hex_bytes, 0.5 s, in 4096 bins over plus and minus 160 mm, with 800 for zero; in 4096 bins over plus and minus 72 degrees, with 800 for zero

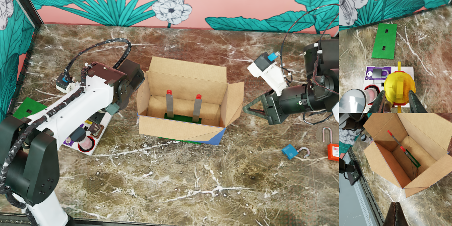R 172 622 294, -72 68 15, 61 50 61, 0. L -261 737 364, -67 70 25, 37 2 93, 34. Camera 873, -2 91 42, 100 2 0

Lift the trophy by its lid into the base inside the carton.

800800800800800800FFF7F27EB83D8017DC803A4A
